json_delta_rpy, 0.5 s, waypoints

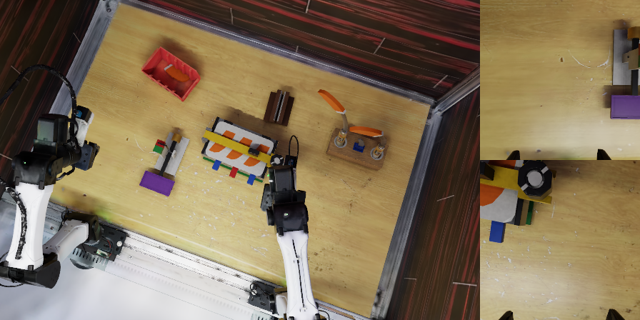R 269 -193 219, 32 4 -95, 14 -99 0, 61. L 214 332 263, 42 0 -91, -1 -100 0, 49. Camera 69 -144 1469, 20 7 -98, 33 -94 0

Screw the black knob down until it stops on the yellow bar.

{"right": {"position": {"x": 0.8, "y": 0.8, "z": -0.4}, "rotation": {"roll": 0.1, "pitch": -0.8, "yaw": 0.0}, "grip": 0.67}, "left": {"position": {"x": -0.1, "y": -0.4, "z": -0.1}, "rotation": {"roll": 0.4, "pitch": 0.1, "yaw": 0.6}}}
